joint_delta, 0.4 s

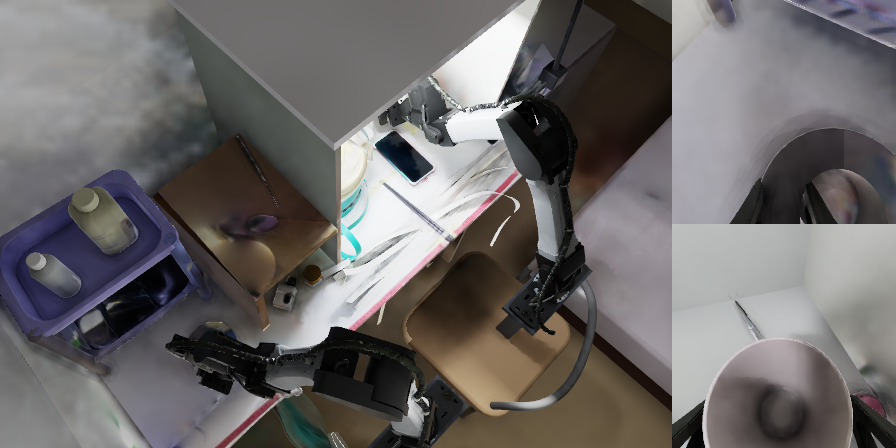R joints -6 124 74 20 9 5, 572 -297 69, 83 -24 -50, -28 -96 0, 93. L joints 31 106 49 11 0 0, 383 437 29, 60 35 -72, 50 -86 0, 28. Camera 31 398 1131, 32 -30 -90, -68 -73 0

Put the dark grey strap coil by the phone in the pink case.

R500500500500500500501 L500440536395500499495
